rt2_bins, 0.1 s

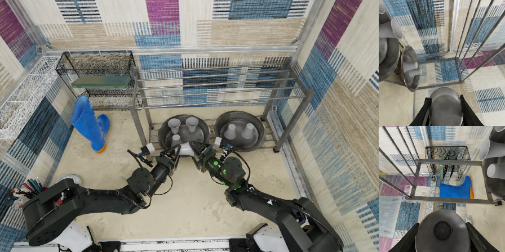R 307 -76 234, 70 71 5, 6 1 -100, 62. L 300 -20 235, 81 -58 11, -14 -2 99, 37. Camera -111 -64 885, 63 0 -78, -2 -100 -1

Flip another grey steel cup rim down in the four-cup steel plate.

0 128 128 128 128 128 128 95 128 128 128 128 128 128 173
